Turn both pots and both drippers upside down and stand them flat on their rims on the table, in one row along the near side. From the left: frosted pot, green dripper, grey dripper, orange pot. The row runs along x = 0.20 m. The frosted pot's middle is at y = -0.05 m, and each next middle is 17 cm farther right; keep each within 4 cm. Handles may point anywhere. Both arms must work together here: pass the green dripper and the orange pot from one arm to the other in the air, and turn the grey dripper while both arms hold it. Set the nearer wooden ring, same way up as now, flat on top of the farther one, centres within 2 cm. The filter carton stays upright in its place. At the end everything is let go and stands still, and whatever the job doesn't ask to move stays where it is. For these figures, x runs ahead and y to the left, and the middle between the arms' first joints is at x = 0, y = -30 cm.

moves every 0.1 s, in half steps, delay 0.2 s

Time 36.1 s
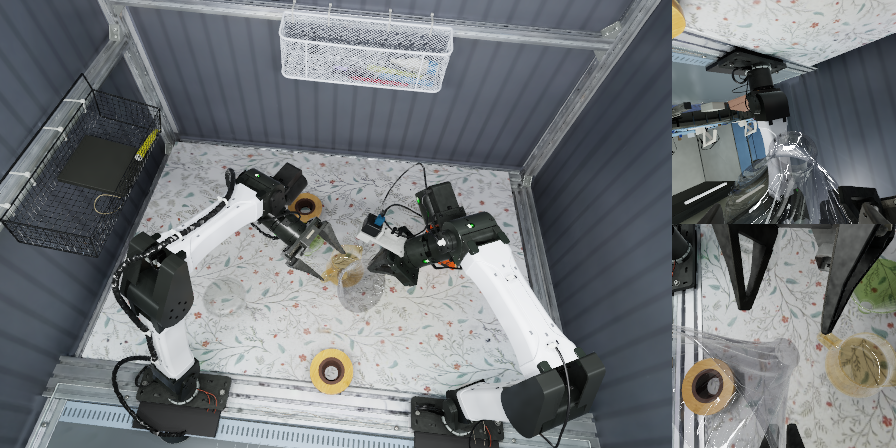C557 R523676337430571503522517596005 L509684339577546457558478579069

L529516482502502492500
L522510487501498495500
L515508491
L506500494
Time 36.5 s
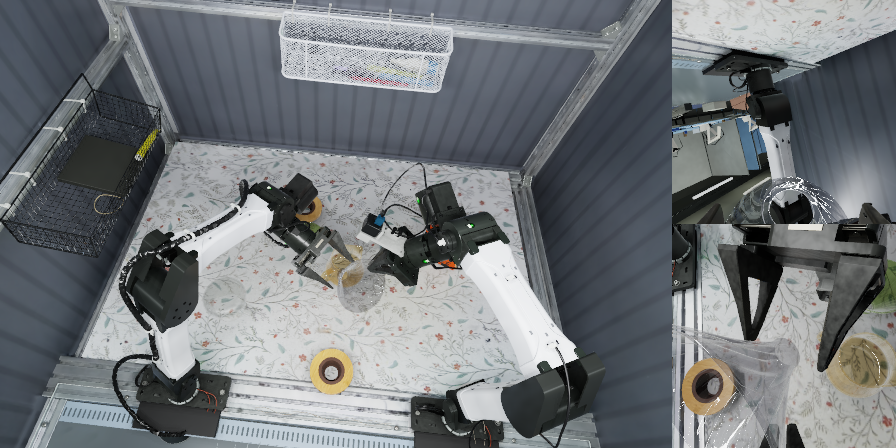C557 R523676337430571503522517596005 L514689337578544454559475577069

L501492497
L495490496
L494490494
L493490492
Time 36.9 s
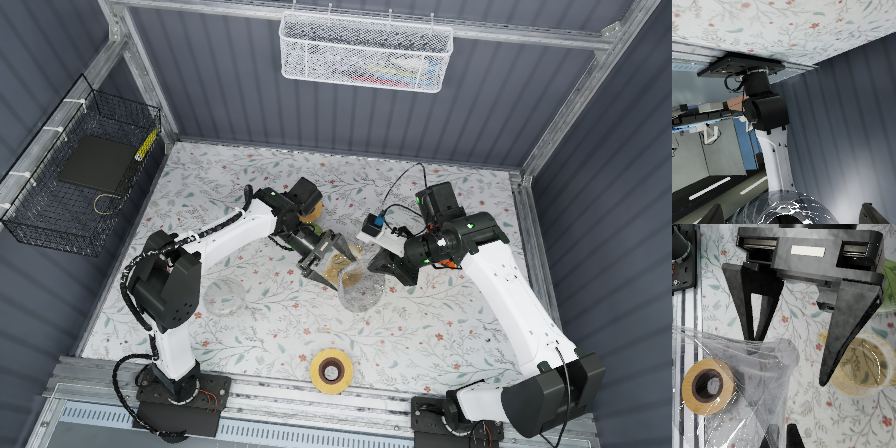C557 R523676337430571503522517596005 L517690337578543455558476578069

L493490492
L494490494
L495492496
L499496498
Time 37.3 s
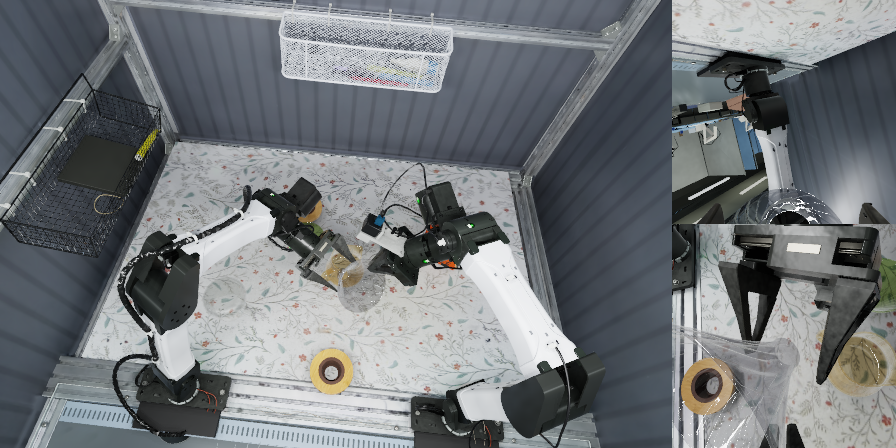C557 R523676337430572503522517596005 L516690336579543455558475578069

hold
hold
hold
L500502500500500500460
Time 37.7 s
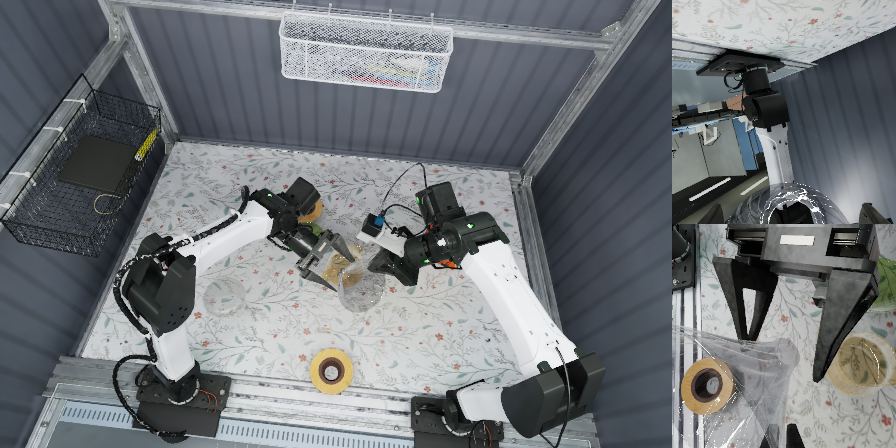C557 R523676337430572503522517596005 L516689336579543456557474578069

L500502500500502500460
L500502500500502500460
L500502500500500500466
L500502500500500500466
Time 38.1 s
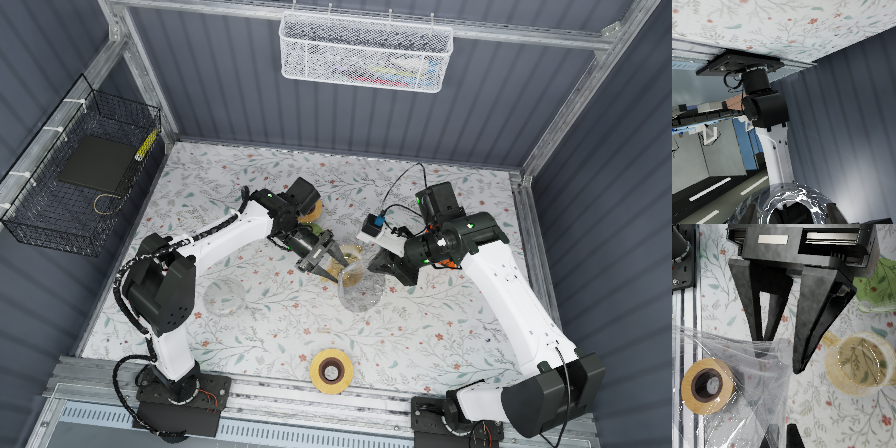C557 R523676337430572503522517596005 L516689336579543456557474578034

L500502500500500500466
R502502511505498501496 L498504513505500501490
R501506521514498503496 L498506527514500503490
R500508539525496506496 L498506550525498506490
R499510552537496508496 L499506568537498508490
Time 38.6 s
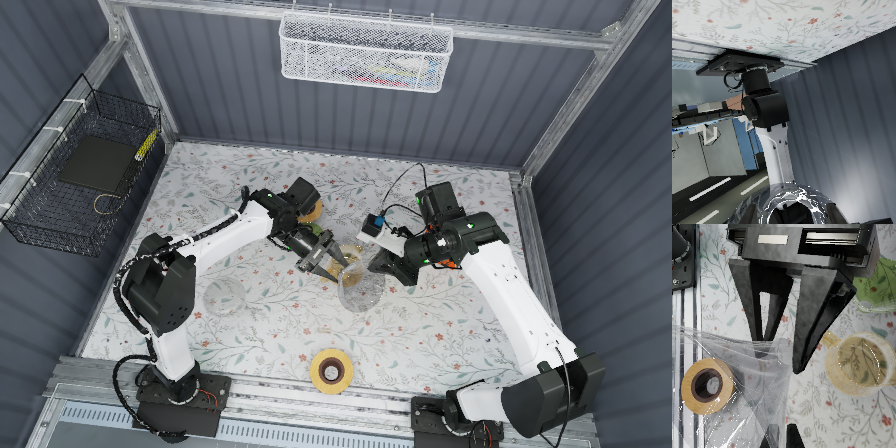C557 R523676337430571503522517596005 L516689336579543456557474578034

R498510567550494509496 L499504587550496509490
R498508574560492510496 L498502597559496509490
R495502578569492510496 L496492603568496508490
R494496576577492507496 L496486605574496507490
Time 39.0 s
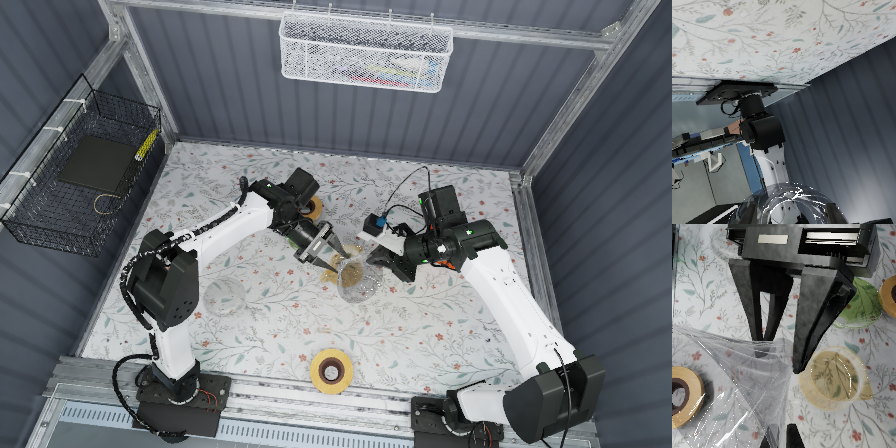C557 R523678343427567514521502598005 L515691345577553465558464573034

R495488569582494504496 L497474600580498505490
R495480566585496502496 L498464597585498502490
R496466559589500500496 L497448588589498500490
R493452554594502501496 L494430583592498498490
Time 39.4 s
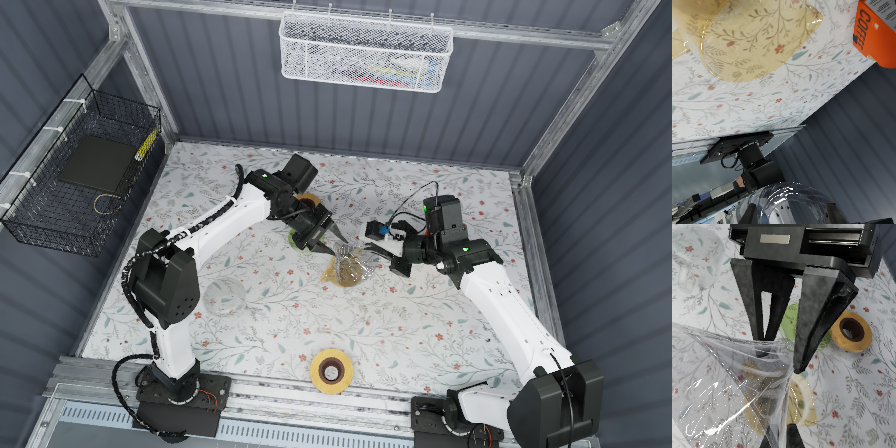C557 R522681352423556531519474595005 L514692356574565483560447560034

R493442542596504500496 L492418568594498497490
R492440533595506499496 L491414562594498497490
R494436525593510500496 L493406551596500496490
R496430516594512501496 L495398543597502498490
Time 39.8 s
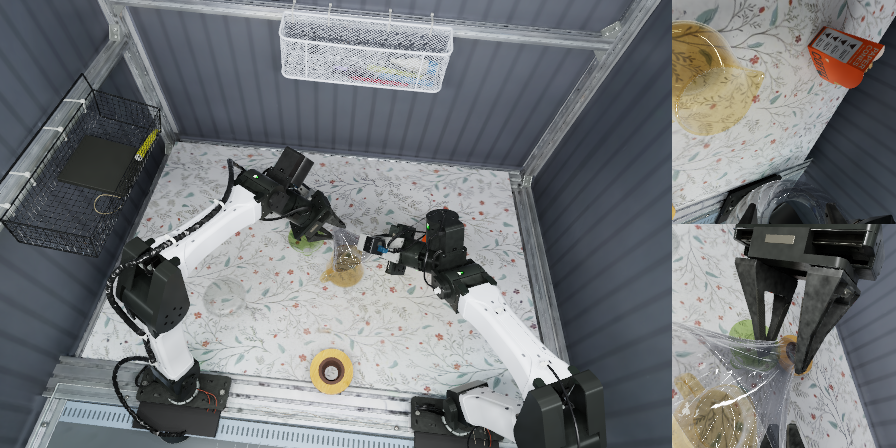C557 R520679356422539548519441579005 L512687365573568506562430536034

R497420507594516501496 L497386530598504499490
R496412498595518503496 L500376519599506498490
R497404488595522506496 L499366505600510500490
R497400476594524509496 L499360491599512501490
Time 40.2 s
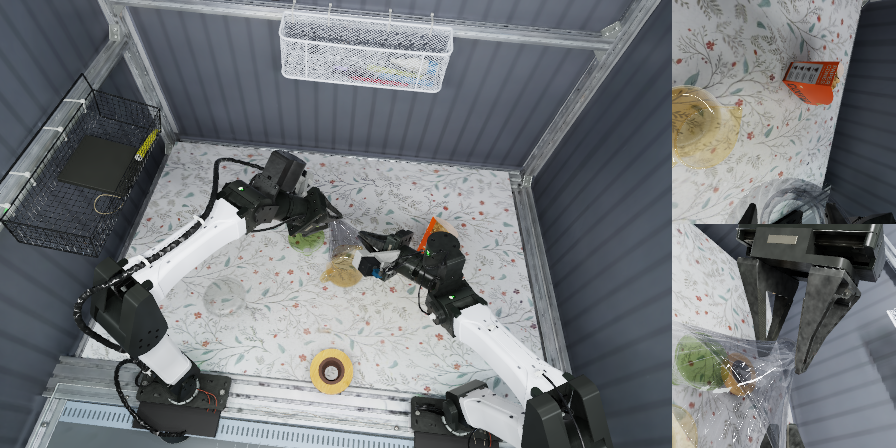C557 R518674356422517560521417551005 L510677367573563527564423507034

R499396468590526513496 L502358480595512503490
R501396462585526517496 L503356470592514505490
R503400463573524517496 L506366468580512505490
R504408465564524517496 L506378468571512506490
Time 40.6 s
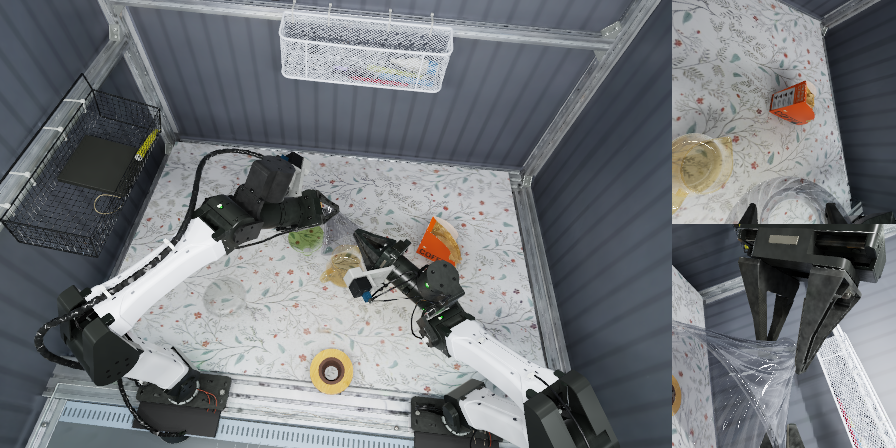C557 R515664351426489566527405515005 L507663363573552545566430474034

R507420470551522516496 L511396475559512504490
R510430473544518515496 L511408479549510503490
R511446484531514512496 L513432490536506502490
R511458491521510511496 L512448497528504500490
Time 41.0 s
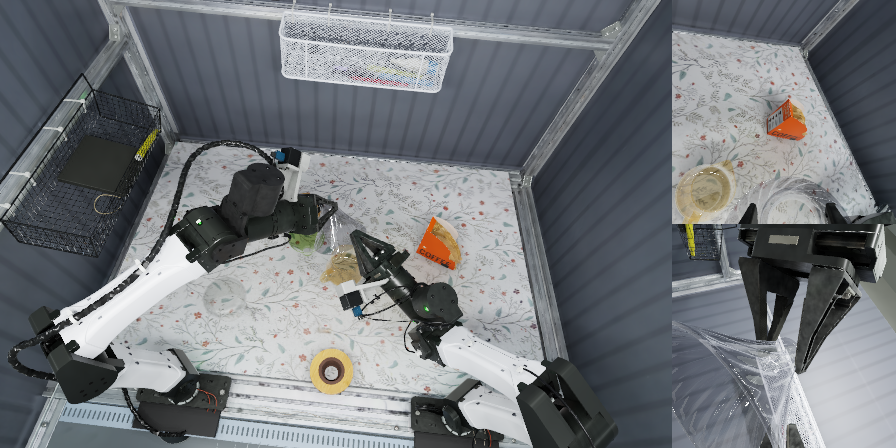C557 R513654346431468565532406488005 L506650357574543553567443453034

R511466496515508510496 L511460503521502497490
R510470497512506509496 L510464505519500496490
R511472498511506507496 L510466505517500497490
R511470498511506507496 L510466505517500497490
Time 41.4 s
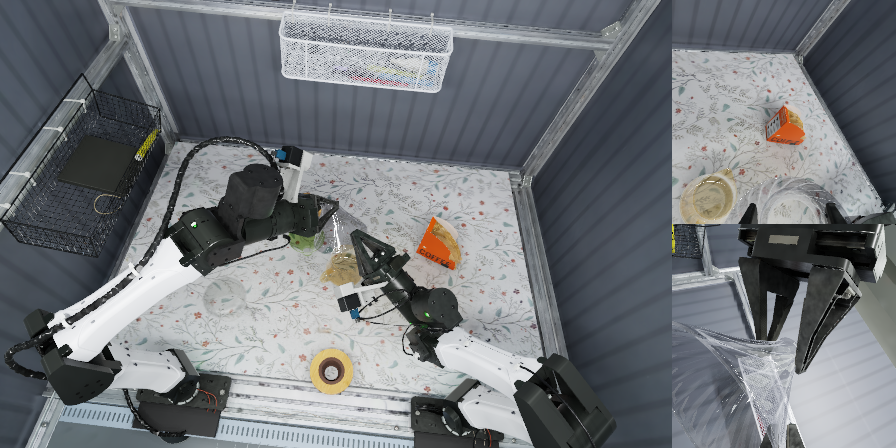C557 R513652344433463564533407481005 L507646356574540554567447448034

R508474498511506507496 L509468506514500496490
R507478500509504506496 L507476508512500497490
R505482501504504507496 L505482509507498496490
R504486500 L502486508504498495490
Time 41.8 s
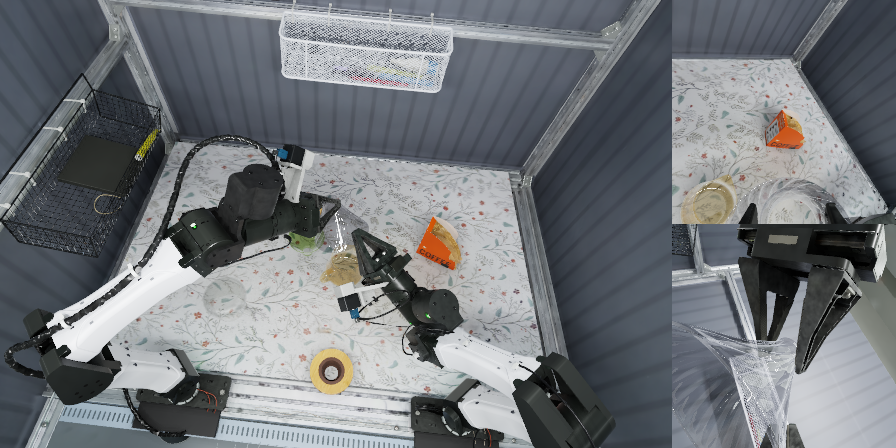C557 R514650344434460564533409477005 L508644355575538555566450445034

R504488500 L502488508
R503490501 L501490509
R503490501 L500492507
R502492499 L499492505
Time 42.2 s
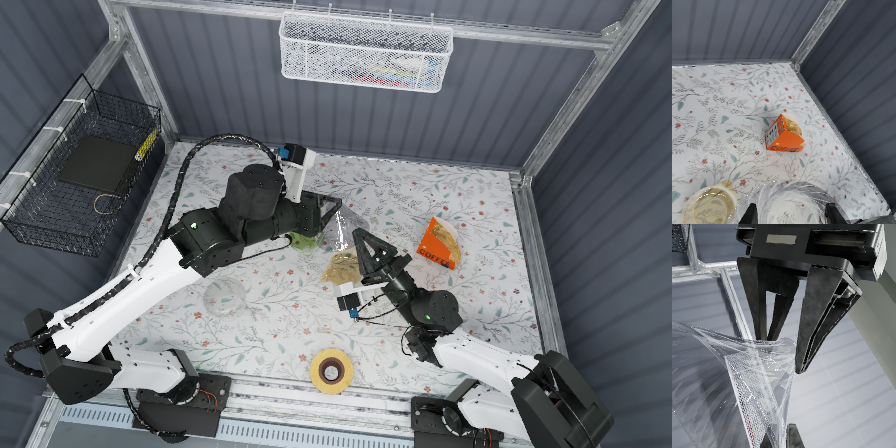C557 R514650344436459564534409476005 L508643355575537555566451443034

R502492499 L499494505
R501494497 L498496504
R501494497 L498496504
R501496497 L499496503
R501496497
R501496497
R501496497
R499496498
R499496498
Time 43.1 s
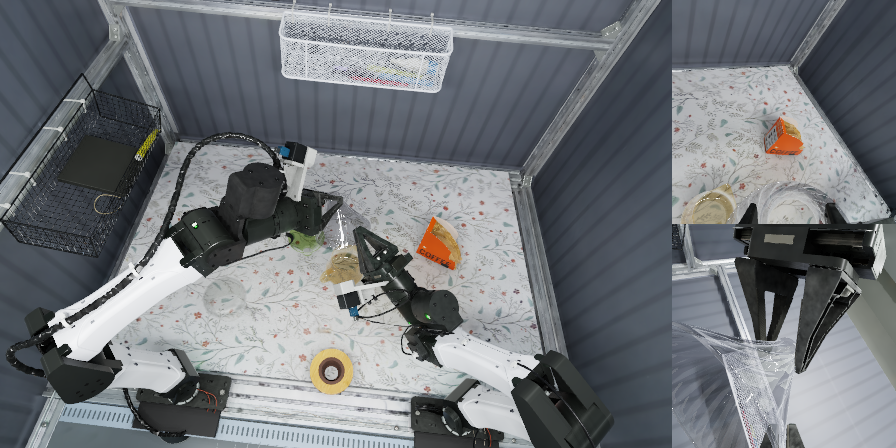C557 R514649345436458565534409475005 L509642356575536555566451442033

R501496497
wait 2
R501498497502498499540
R501498497502498499540
R509512492501500497535
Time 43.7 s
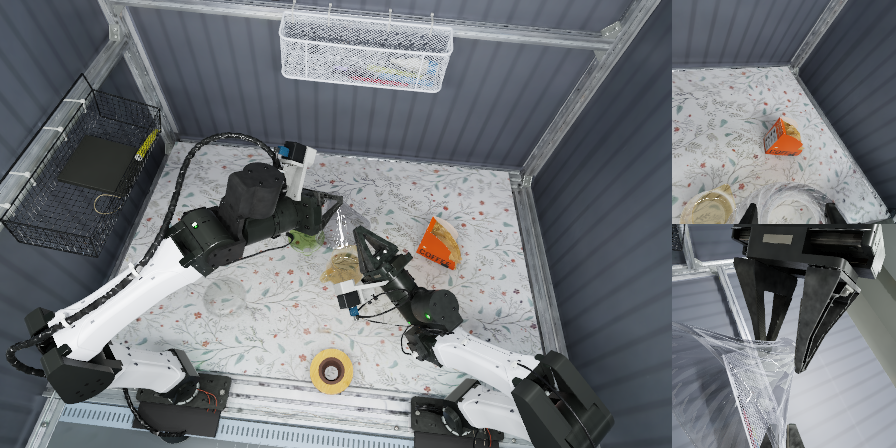C557 R514648344436457564536410476010 L509642356575536556566450443033

R514542492493502492510 L498496497505502501490
R534562487489506490505 L496496498507502503490
R552578482487508489500 L496496498507502503490
R580574529480522491500 L495498499507500503490
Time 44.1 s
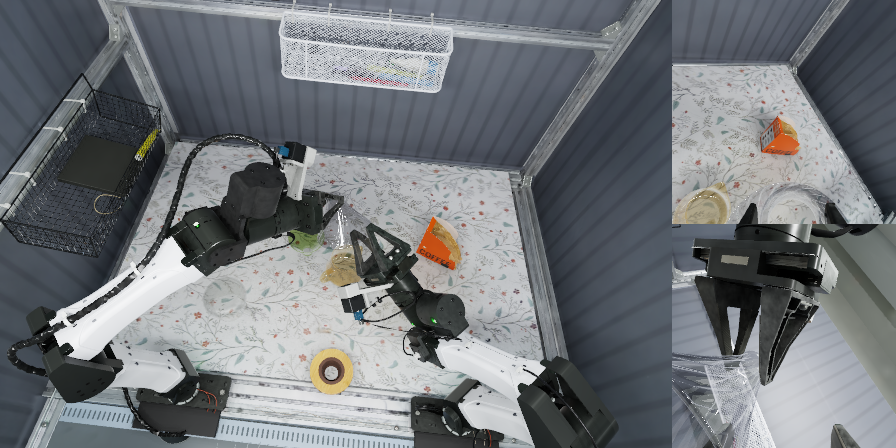C557 R516644340437452560540413472051 L509643356575536555565448445033

R598568574472532491500 L495498499
R613564609462538495500 L505522497509502506490
R615570620454536497500 L515550493513504511490
R597570622439520507500 L534598482521508520490
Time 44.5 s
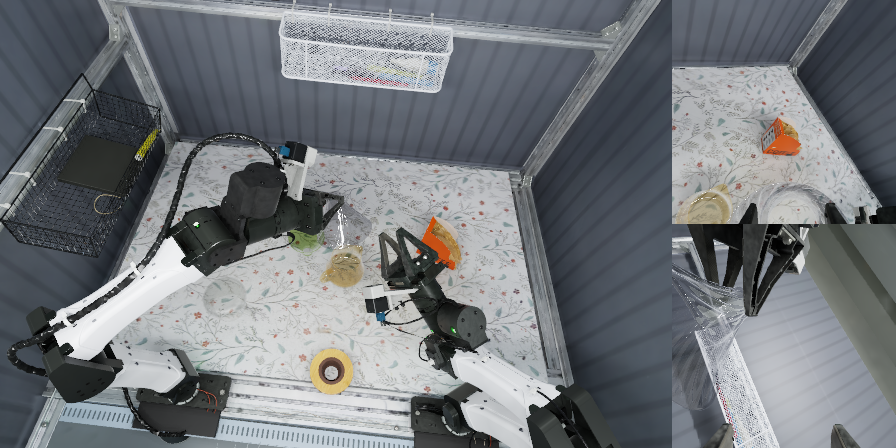C557 R532646344446451569537413468051 L509642356575535555565450443033

R581572622425506519500 L549632473527510526490
R545582609413486529500 L558644465532512525490
R517596595404474535500 L561638466536510520490
R489604574402466538500 L563628465537506515490
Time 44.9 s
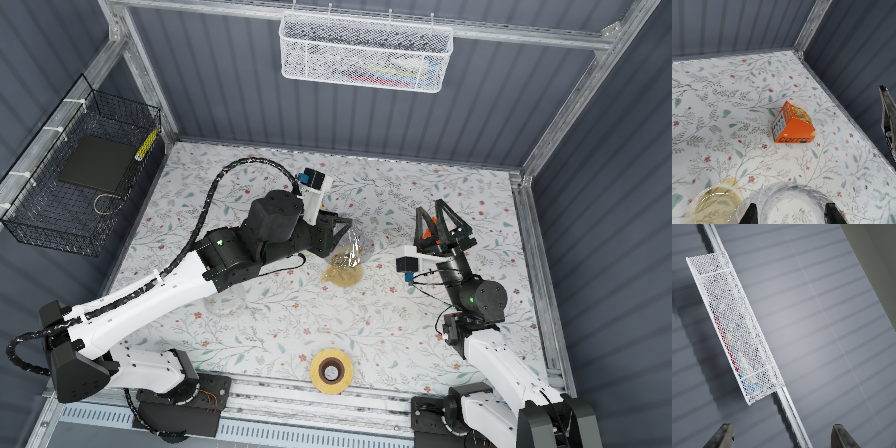C557 R550646360460461583540411477051 L514659352575540554566462436033

R476608561399464542500 L566630462536504513490
R470606546399464542500 L558624456532502511490
R471604536398466543500 L545614454530500507490
R474600523398470543500 L528596457528498504490
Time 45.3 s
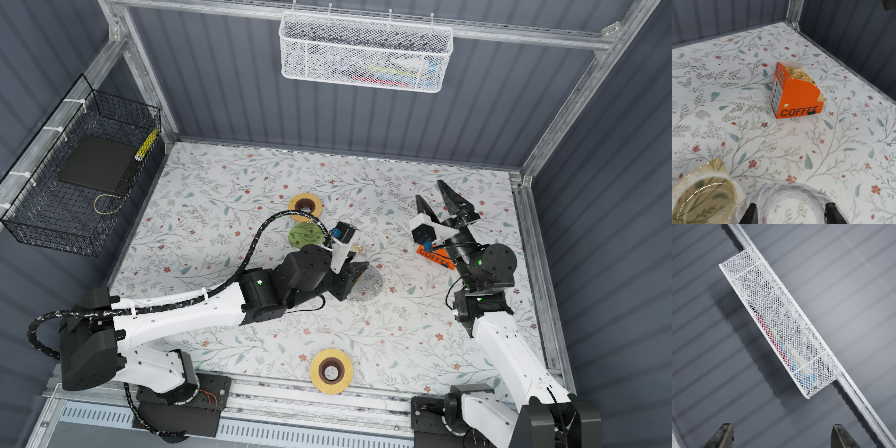C557 R550647369451480585557419514051 L525683343575541553564481425033

R475596513397472546500 L517586459524498502490
R476594503396476544500 L505580469520496502490
R477590497396478544500 L498578473517494501490
R478584487394480545500 L492578486513494502490
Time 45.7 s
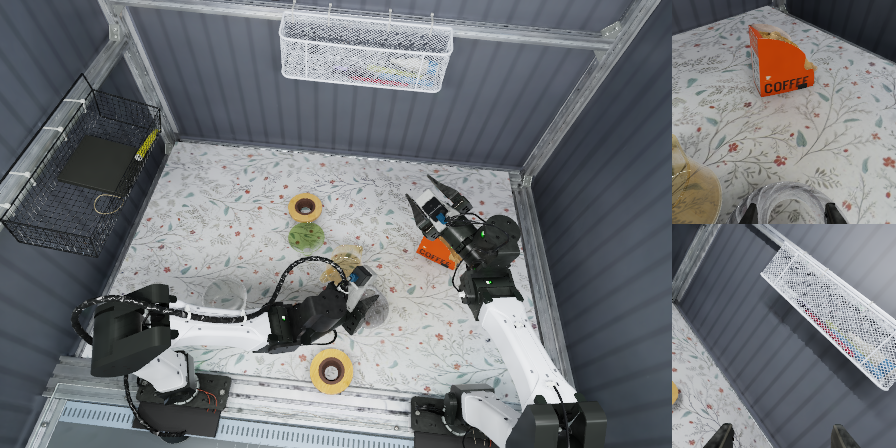C557 R546649371440498580567444549051 L531701334575538554561493421033

R480582482394482545500 L490580495509494499490
R481576472393484543500 L488566503504494500490
R480572467393486543500 L488554503504494500490
R483566461397488541500 L489534502
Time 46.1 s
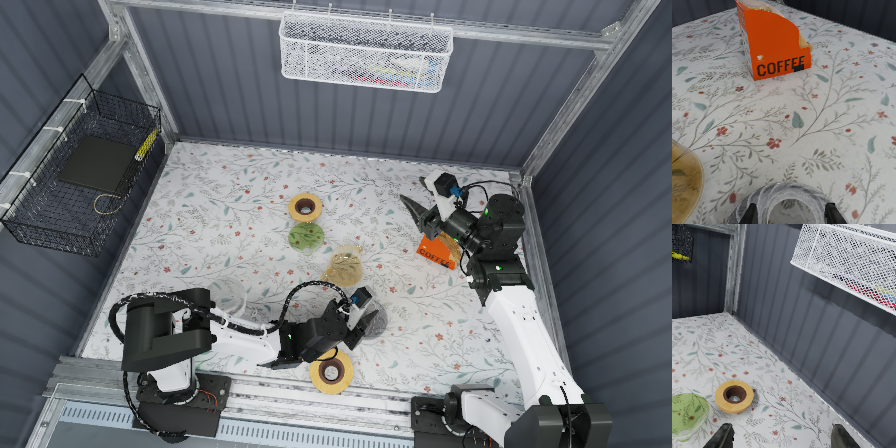C557 R542649370430511571569482570051 L531713331575536556561498420033

R484562458397490539500 L489528502
R489562462409492531500 L486528499
R491560466421494524500 L483530499499496505490
R494564475439496516500 L482532497498496508490
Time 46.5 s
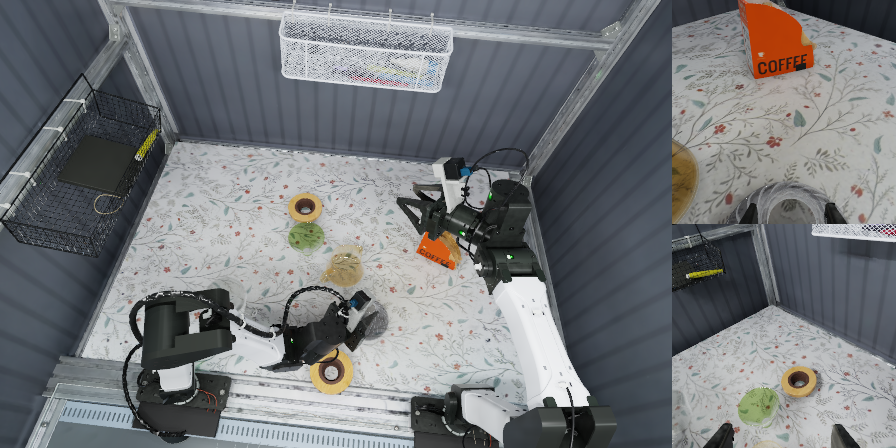C557 R540648366423520561564522574051 L532715331575532557561497421033

R497562483454496509500 L482534497499496510490
R501558490464498503500 L482536497499496510490
R501554495472498500500 L482536497497498511490
R502550496476498498500 L485532498497498511490
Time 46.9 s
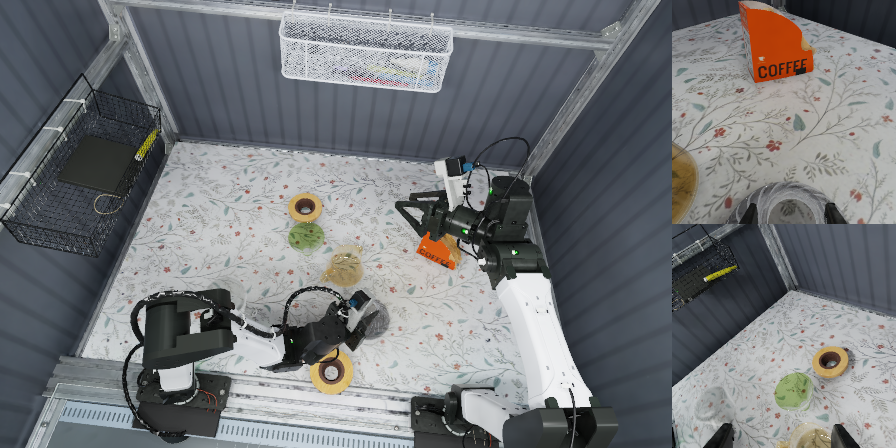C557 R539649363420524555560541569051 L532715331576531558561497421033

R502550496478498499500 L490520499499498505490
R502544496480498498500 L495512499
R501532495487498498500 L495510499
R500522493492498498500 L497506499
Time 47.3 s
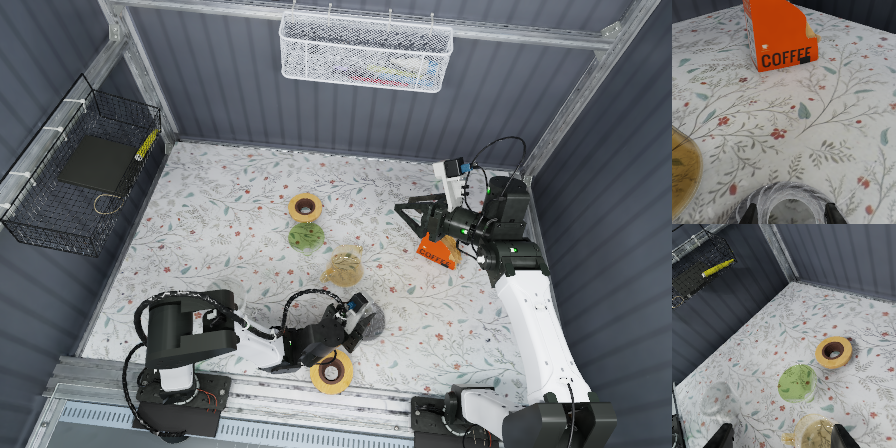C557 R539653363420527554560546566051 L530718331574533558562498422033

R500514496 L497506499
R500510496 L497506499
R499508498 L497506499
R500506500 L497506499
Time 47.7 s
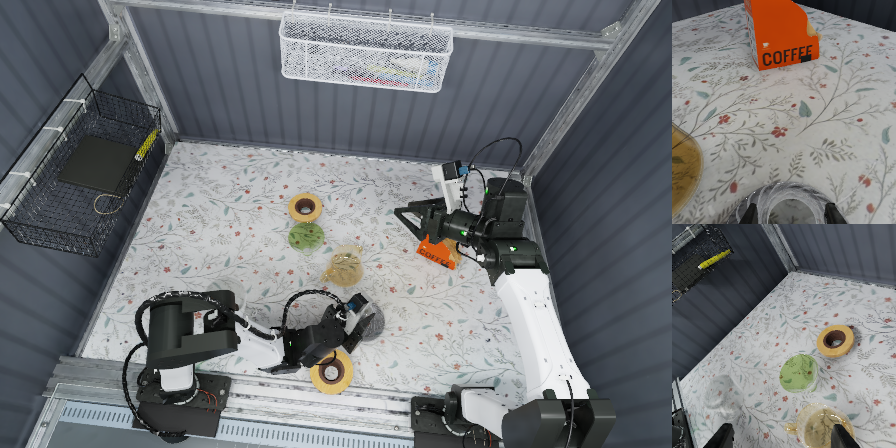C557 R539655363420530552559549564051 L530718331574534558562498422033

R500504500 L497506499
L497506499
L497506499
L497506499
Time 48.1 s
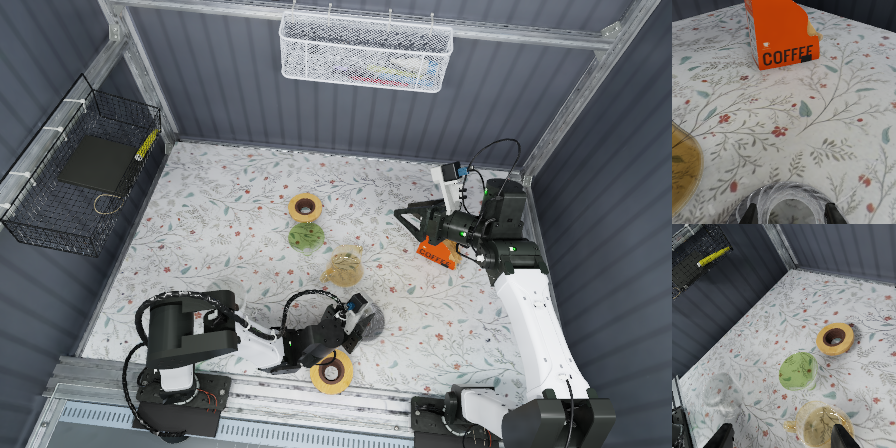C557 R539656362420530551559549564051 L530718331574533558563498422033

L498506501
L498506501
L500506500
L500506500
L500504500
L500504500
L500504500
L500504500
L499504498499500503537
L499504498499500503537
L500504500499500503531
L503496501
L496484493
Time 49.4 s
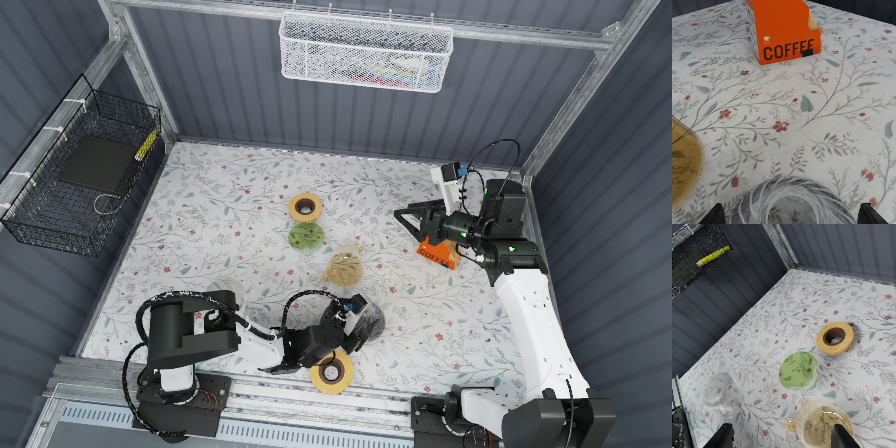C557 R539656362420530551559549564051 L529719331573535558563499422068

L490476487
L476462475
L464446468
L469436488497496495500
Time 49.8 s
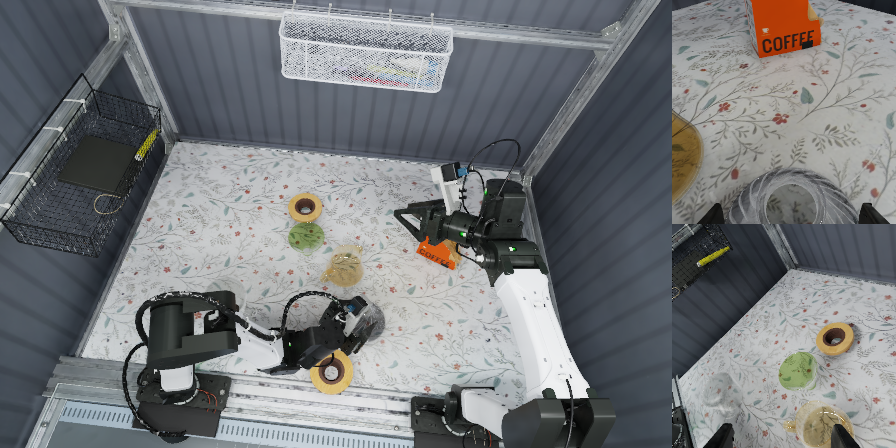C557 R539656363420530552559549564051 L528721330573537558562500422068

L475442513493492500500
L484454543485490507500
L492458563481488511500
L493446586474486511500
